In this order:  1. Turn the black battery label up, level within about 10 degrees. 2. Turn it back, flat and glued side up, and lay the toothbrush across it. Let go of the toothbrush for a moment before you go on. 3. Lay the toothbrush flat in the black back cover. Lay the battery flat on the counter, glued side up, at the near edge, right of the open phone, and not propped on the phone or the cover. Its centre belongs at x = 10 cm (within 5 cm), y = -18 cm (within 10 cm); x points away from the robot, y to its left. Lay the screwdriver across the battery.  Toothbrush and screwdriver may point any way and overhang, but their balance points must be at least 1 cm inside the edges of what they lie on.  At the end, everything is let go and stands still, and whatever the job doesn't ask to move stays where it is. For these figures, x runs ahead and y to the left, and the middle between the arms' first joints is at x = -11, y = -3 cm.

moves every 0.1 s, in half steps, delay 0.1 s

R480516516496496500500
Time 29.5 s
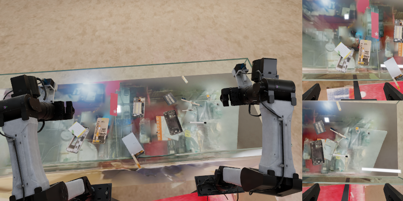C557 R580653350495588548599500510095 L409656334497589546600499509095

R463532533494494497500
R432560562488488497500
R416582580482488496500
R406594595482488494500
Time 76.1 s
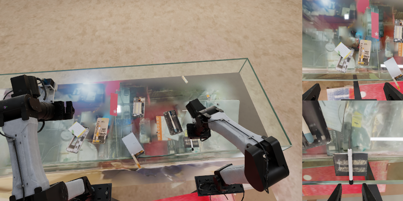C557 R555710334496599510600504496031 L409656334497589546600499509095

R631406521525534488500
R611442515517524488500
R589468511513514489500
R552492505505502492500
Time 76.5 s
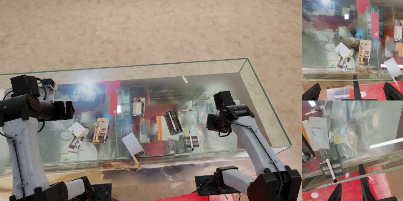C557 R574696337503597524597503476031 L409656334497589546600499509095

R524498506503496494500
R507502507500494496500
R503504506
R503502506
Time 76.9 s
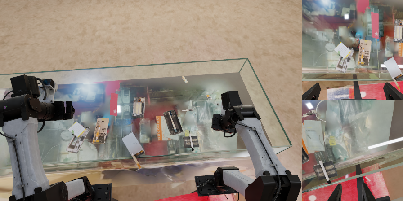C557 R577696337504597524597502477031 L409656334497589546600499509095

R503504506
R501502506
R501502506
R501502506
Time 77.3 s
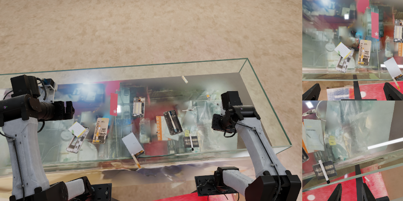C557 R577696337504597524597502478031 L409656334497589546600499509095

R501502506
R502500504
hold
hold
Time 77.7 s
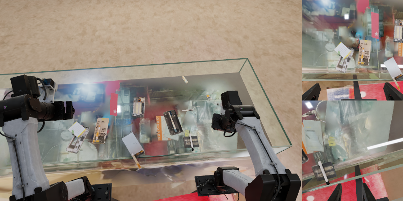C557 R577696338504597525597501478031 L409656334497589546600499509095

hold
hold
hold
hold
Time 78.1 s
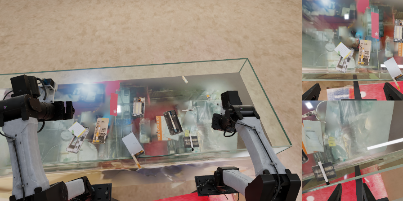C557 R577696338504597525597501478031 L409656334497589546600499509095

hold
hold
hold
hold
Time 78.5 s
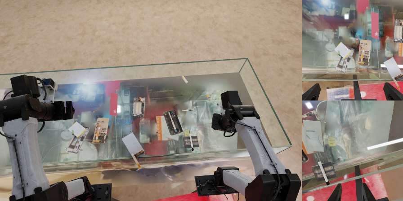C557 R577696338504597525597501478031 L409656334497589546600499509095

hold
hold
hold
hold
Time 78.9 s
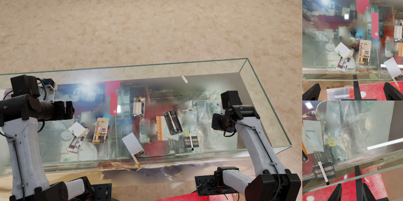C557 R577696338504597525597501478031 L409656334497589546600499509095

done
